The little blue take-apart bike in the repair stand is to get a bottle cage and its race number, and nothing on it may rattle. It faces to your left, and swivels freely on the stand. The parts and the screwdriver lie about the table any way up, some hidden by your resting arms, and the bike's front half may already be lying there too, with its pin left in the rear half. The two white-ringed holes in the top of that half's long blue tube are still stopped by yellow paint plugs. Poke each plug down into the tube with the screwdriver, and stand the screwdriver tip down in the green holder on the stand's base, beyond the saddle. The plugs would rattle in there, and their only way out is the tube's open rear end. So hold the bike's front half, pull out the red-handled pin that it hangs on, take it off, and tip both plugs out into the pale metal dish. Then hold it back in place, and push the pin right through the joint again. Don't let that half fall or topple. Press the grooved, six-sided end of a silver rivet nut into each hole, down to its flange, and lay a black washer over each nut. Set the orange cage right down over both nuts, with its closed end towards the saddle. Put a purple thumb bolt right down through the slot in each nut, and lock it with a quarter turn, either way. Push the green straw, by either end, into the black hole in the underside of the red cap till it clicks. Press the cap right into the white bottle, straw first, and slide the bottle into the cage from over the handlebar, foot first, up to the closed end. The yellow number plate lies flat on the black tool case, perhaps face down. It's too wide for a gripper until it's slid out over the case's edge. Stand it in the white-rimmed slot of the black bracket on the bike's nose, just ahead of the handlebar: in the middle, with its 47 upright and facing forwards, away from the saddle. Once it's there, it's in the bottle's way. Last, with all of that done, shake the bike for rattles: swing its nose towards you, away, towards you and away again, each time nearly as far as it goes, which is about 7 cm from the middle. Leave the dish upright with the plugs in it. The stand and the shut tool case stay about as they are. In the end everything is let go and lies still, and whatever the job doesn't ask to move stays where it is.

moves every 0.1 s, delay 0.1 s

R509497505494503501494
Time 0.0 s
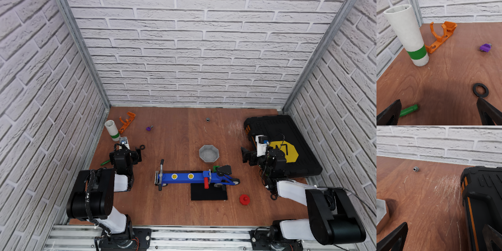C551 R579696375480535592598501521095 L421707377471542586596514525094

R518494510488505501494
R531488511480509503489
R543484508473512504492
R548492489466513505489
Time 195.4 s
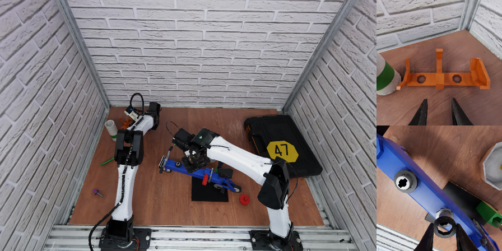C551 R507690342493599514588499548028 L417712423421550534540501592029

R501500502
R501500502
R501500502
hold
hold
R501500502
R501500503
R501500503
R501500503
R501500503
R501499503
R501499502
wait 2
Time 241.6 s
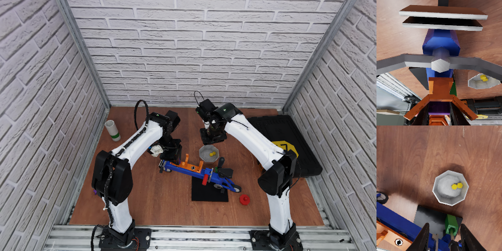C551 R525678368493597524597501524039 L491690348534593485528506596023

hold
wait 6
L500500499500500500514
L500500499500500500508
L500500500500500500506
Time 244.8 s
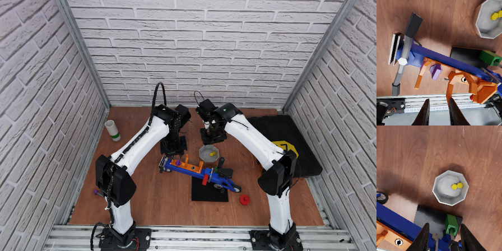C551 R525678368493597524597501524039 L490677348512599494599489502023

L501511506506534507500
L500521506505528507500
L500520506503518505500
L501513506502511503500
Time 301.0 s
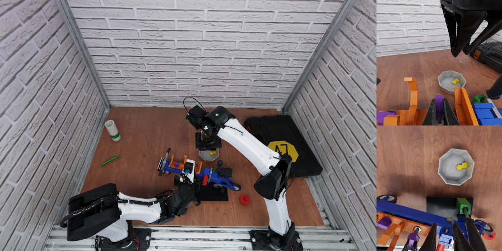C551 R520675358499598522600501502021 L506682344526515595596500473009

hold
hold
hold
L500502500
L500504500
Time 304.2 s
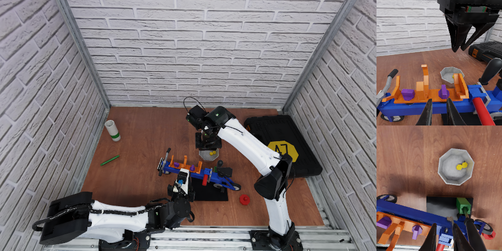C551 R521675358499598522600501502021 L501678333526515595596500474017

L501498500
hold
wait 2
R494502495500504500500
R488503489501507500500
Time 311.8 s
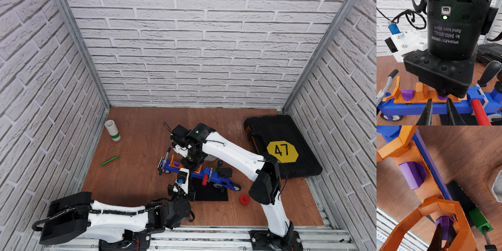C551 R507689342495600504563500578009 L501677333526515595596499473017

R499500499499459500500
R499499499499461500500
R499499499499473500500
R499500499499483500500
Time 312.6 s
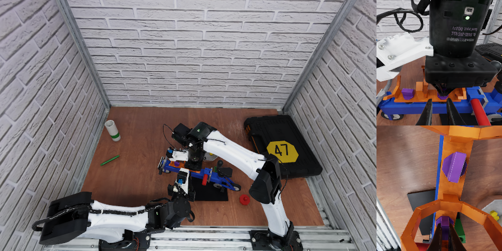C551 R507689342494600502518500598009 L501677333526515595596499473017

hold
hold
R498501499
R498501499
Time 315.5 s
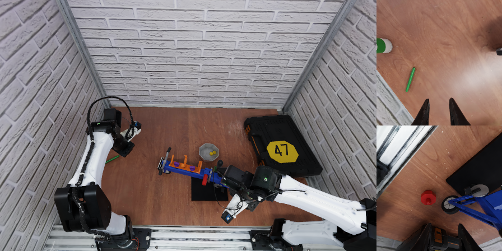C551 R556692310508597524422491562033 L428687362500597523580514442024

R538556514521479473500 L453544510486520505500
R523534515518485483500 L449543509487520503500
R509513515514491493500 L447542509488521503500
R498498513510495499500 L446542508488521502500
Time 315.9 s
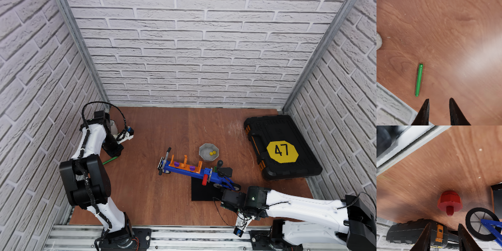C551 R566706310524590536413504549033 L414700365500599510571508430024

R499498509507497500500 L446542506488521502500
R502499506505497498500 L465528502491516501500
R503499504504497498500 L484514497494512500500
R504500503503498498500 L498502494496508500500
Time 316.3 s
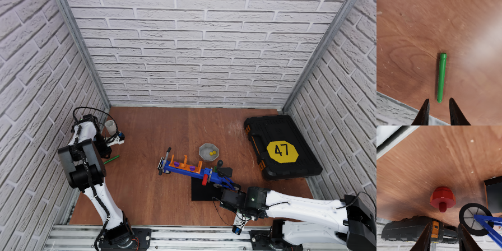C551 R564705313523588542412500547033 L398713369499600501560501420024

R504500501 L502498495497505500500
R503500500 L503500493497503499500
L504501493497502499500
L504501493497501499500
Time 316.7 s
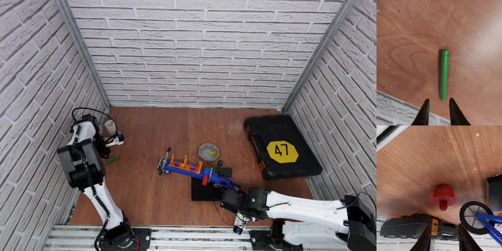C551 R565705313523587544411500546033 L397712369498600501557502418024

L504501494497501499500
L503501495
L502501496
L501501498
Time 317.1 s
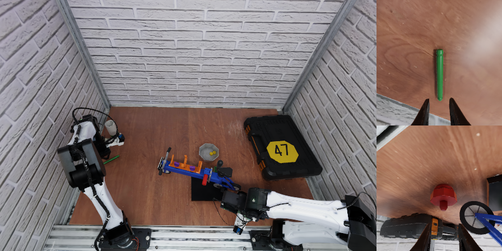C551 R565705313523587544411500546033 L398712368499600499556500417024

hold
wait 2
R503507503 L501509500
R504513506 L501516500
R504515508 L501520501
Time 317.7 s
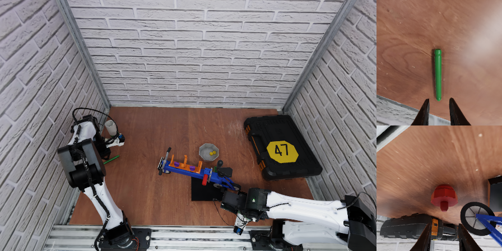C551 R566706313524587544411501546033 L398713367499600498556499417024

R500514510 L500520503
R497511510502500502500 L499519505
R497510509 L499517505
R497508508 L498514505
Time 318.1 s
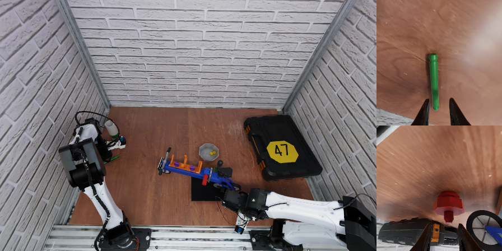C551 R567711315524587544411502546033 L399718367499600497555498417024

R498507509 L498514504
R499507509 L498514504
R500508509 L499516503
R500507508 L499515503
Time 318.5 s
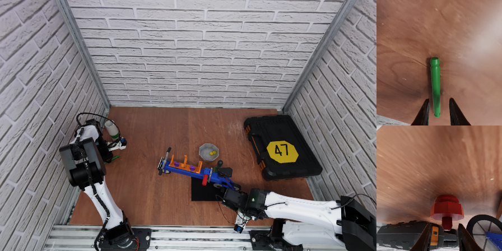C551 R568713316523587544411501546033 L399720367499600498555499417024

R499505506 L499512502
R498502505 L499509502
R499501504501500500467 L499507502501499500476
R500501504500501500467 L499506502500499500476
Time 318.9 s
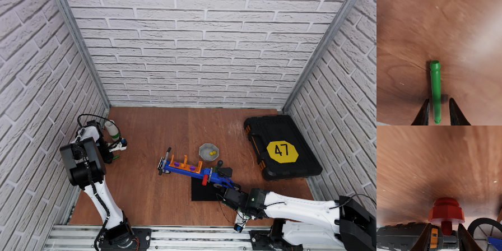C551 R568714317523587544411500545013 L399722367499600498555499417009

R500501504500501500488 L499506502500499500491
R500501503500501500488 L499506502500499500492
R499501502500500500488 L499506502500499500492
L499505502500499500492
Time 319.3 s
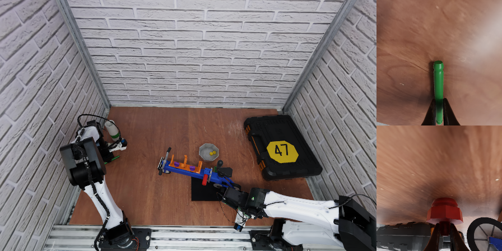C551 R568714317524586545411501545013 L399722367499600498555499417008

L499505502
L499505502
L499505502
L499505502
L499505502
L499505502
L499505502
L499505502
L499505502
L499505502
L499505502
L499505502
L499505502
R499492500 L499496502
R499483500 L499488501
R497469496498505505490 L507473503503501500492
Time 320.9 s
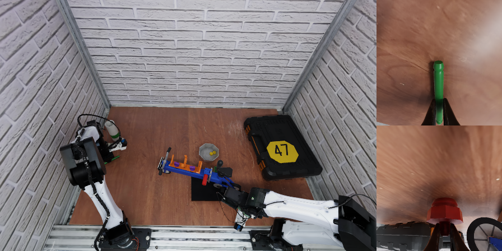C551 R568714318524586545411501545013 L399722367499600498556499417008

R494456492496509509490 L515459504506503501492
R493456485492516516490 L535449507513507503492
R495464478488522521490 L551440511520509505492
R498471478485526524490 L561439512526511506492
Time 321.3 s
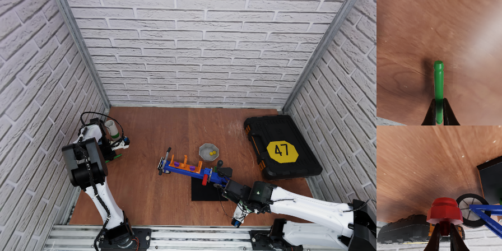C551 R564701317515590540417490555013 L407715369497600504550505414008

R498473481483527527490 L562444515528511506492
R495469489484527530490 L559449516530510505492
R492466494485525532490 L557451516530509505492
R490462500486523533490 L556449516532509505492
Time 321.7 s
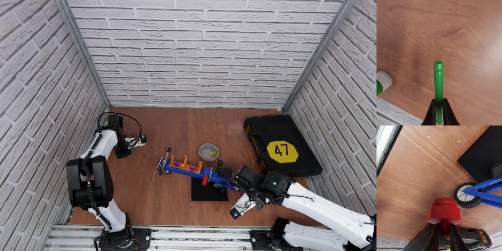C551 R565693316500597526442479578013 L430703371495596528535528411008

R489460504486522534490 L556446516533508504492
R489457510486521534490 L556445514535508504492
R488455513487519535490 L556444513535508503492
R486455517486518535490 L555443510536508502492
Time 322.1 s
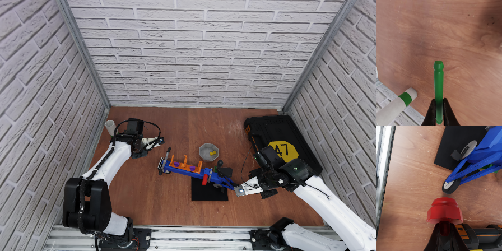C551 R567682322478596519476476594013 L451693372497585553520553417008

R485455520486517536490 L555440510537508501492
R483456523485517536490 L554438507538508500492
R481455525485517537490 L554436506538507499493
R477455528484516537490 L553434503538507498493
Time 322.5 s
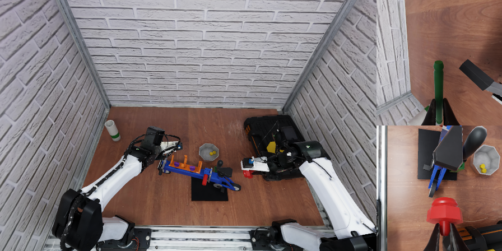C551 R567672333454588515505486599013 L473684371506567574506574433008

R474454529482517538490 L553431501538506497493
R465452530480516539490 L552430497538506497493
R458450530478515540490 L552428496538505496493
R449446529476512540490 L552429494537505496493
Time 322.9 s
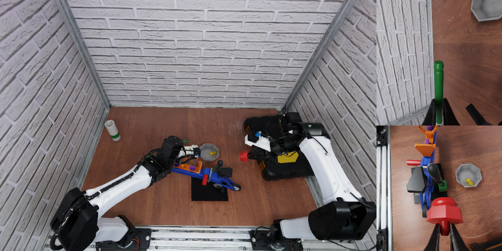C551 R562665345434574511522505597013 L491674369516546587497589454008

R443444529475511541490 L552432494535504495493
R455454517482507531490 L551435492534503495493
R469465505488504522490 L550433490533503494493
R483472499494501514490 L530439494526500493493
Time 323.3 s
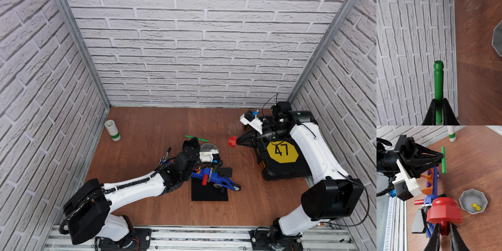C551 R550655354416553507529534590013 L515664364527519594490598483008

R488476497498500510490 L510443499519498491493
R480479500500499509490 L495446502514496489493
R471482502500499508490 L491453503511496490493
R475484502501498506490 L492460502509497491493
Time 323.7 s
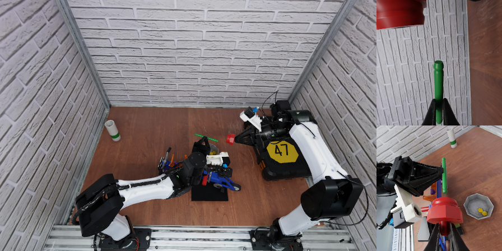C551 R547653355414550507529538588013 L520659363529510595490599493008

R484486501501499505490 L493463502507497491493
R493488500501500504490 L493468501506498492493
R495489499502500504490 L493475500504499494493
R496489499502499504490 L494485499503499496493
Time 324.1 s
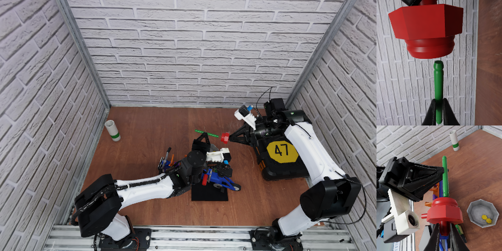C551 R543652355413549506527539588013 L519652364527503596496600498008

R496490498502499504490 L498495500
R497490497502499503490 L501502500
R498492497502499503490 L502505500
R499493497 L502505500
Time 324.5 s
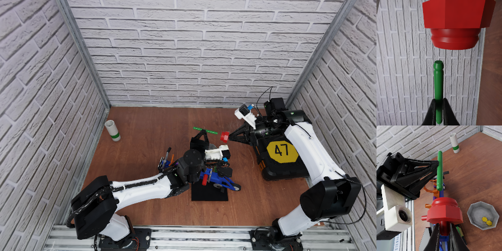C551 R542651356412546506527539588013 L518648363526499596500600501008

R499494498 L502505500
R500496498 L502505500
L502504500
L502504500
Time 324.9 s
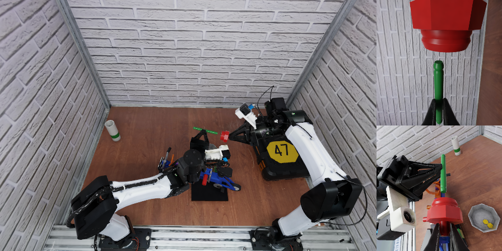C551 R542650355411545506525538589013 L518648363526499596500600501008

L502504500
L502504500
L502504500
L501503501
L500502500
hold
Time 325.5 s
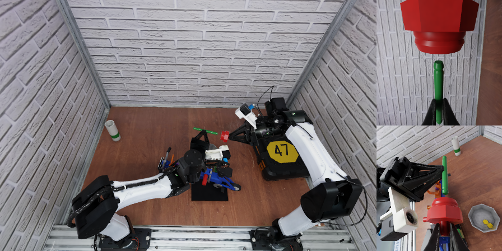C551 R542650355411545506525538589013 L518649364526500596499600500008

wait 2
R498500501
R496500502501500499490
R494500503502501499490
R492500504503501498490
R494502504502501498490
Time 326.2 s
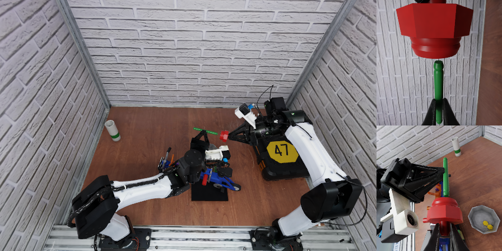C551 R540649355411544506525537590013 L518650364526500596498600500008

R498504504
R498506505
R497507505499502498490
R495506505
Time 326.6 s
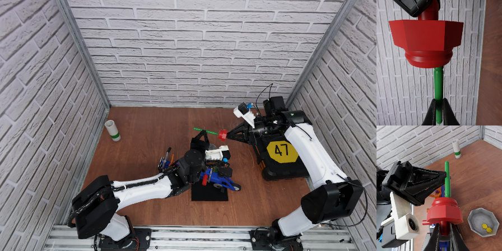C551 R540648356411544507525535590013 L518650364526500596498600500008

R494507505
R494508505499501497490
R494508505499501497490
R495508505499501497490
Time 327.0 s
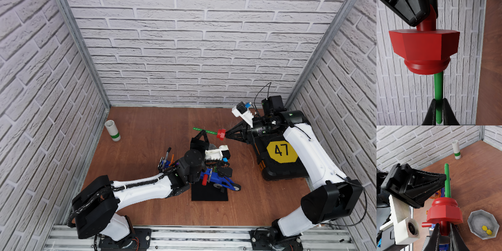C551 R538648356411544507525535590013 L518650364525500597498600500008

R496507505
R497507505
R497507505 L502499500
R497507504
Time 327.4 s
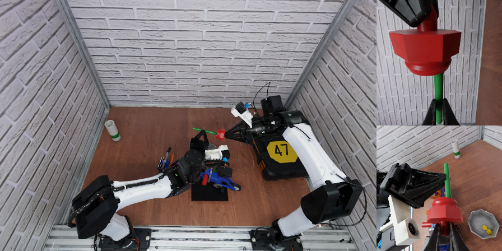C551 R538648356411545507525535590013 L517650364525501597498600500008

R497507504 L502499500
R498506504 L502499499
R499506503 L502499499
R499505503 L503500499
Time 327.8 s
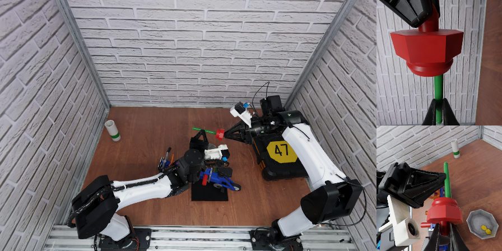C551 R537648356411546508526534590013 L517650364524501597498600500008

R499505503 L503499499
R500504503 L503499499
R500503502 L503499499
L503500499
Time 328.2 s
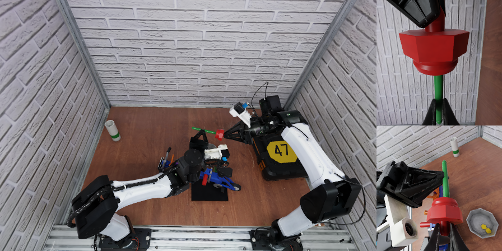C551 R537650357412547508527535590013 L517650364524501597498600500008

L503499499
hold
R502499499 L496500501
R502499499 L496500501
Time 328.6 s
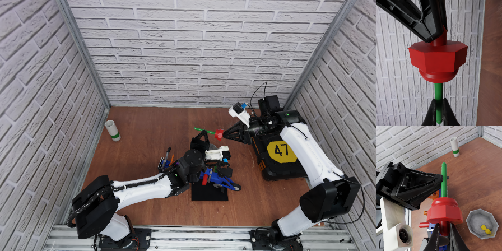C551 R537650357412547507526535590014 L518650364528500596498600500008

R502499499 L496499501
R501499499 L496500501
R501499498 L497500501
R500499498 L497500501
R500499498 L498500501
R500499498
R500499498
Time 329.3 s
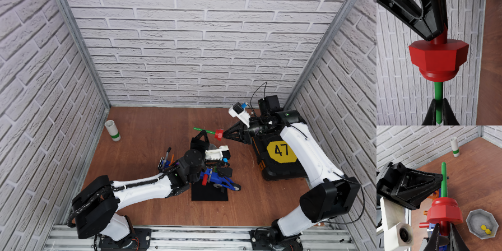C551 R537650357412547507526535590014 L518650364527500596498600500008

hold
R500499498
hold
R497499500
R494499501
R493499502
R491499504500499501490
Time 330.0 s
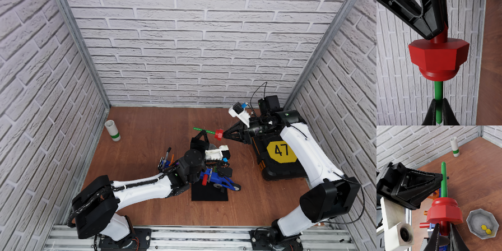C551 R536650357412546507526536590013 L518649364526500597498600500008

R490500505
R489500505
R490501505
R492501504
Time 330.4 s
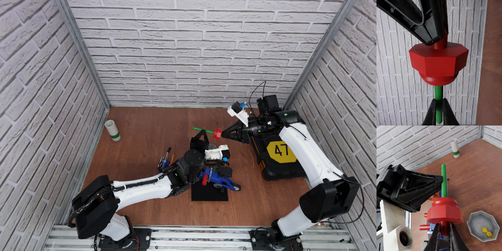C551 R535649358411546508526535590013 L517649364525500597499600500008

R493501504 L501502500
R494501503
R494501503 L502501500
R494501503 L502501499
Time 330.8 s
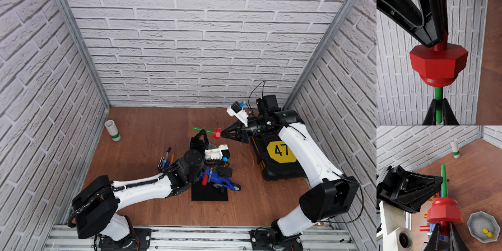C551 R534649358411546507526536590014 L517649364525500597499600500008

R495501503 L502501499
R497501502 L502501500
R499501502 L502501500
L502501499
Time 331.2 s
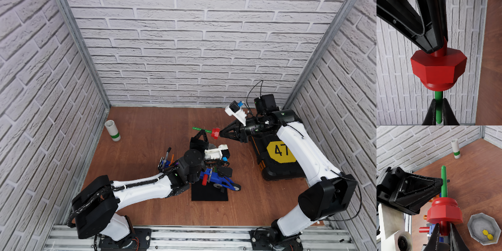C551 R533649359411546507525536590014 L517649364525500597499600500008

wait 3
L501500499499501500519
L501500499499501501519
L501500499500501501515
hold
